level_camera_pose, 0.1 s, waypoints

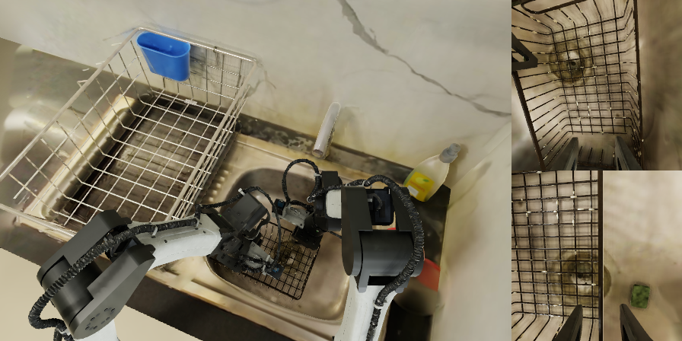R 114 878 319, -35 94 5, 43 11 90, 34. L -14 823 252, 28 96 8, -53 22 -82, 35. Camera 948, 0 86 52, 100 0 0
R529719330465594505543511590034 L497706313528596508447522418035

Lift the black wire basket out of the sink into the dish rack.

R529719330466594506543510590000 L497706313528596508448522418034
